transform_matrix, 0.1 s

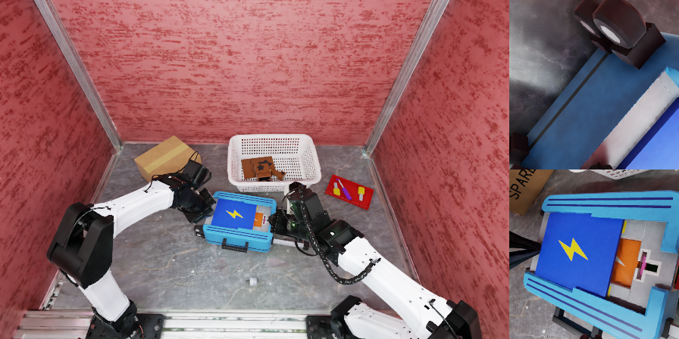R 252 -104 194, 54 52 -67, 11 -83 -55, 0. L 331 98 94, 23 -32 -92, 52 -76 39, 0. Camera -135 -45 882, 64 -1 -77, 1 -100 1
right matrix: 0.837 0.109 0.536 0.252 -0.223 -0.826 0.517 -0.104 0.499 -0.552 -0.668 0.194; gripper: 0.000
left matrix: 0.821 0.523 0.230 0.331 0.571 -0.757 -0.318 0.098 0.008 0.393 -0.920 0.094; gripper: 0.000

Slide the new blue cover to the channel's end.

right matrix: 0.837 0.109 0.536 0.252 -0.223 -0.826 0.518 -0.104 0.499 -0.553 -0.667 0.194
left matrix: 0.825 0.517 0.230 0.333 0.566 -0.754 -0.335 0.095 0.001 0.406 -0.914 0.097
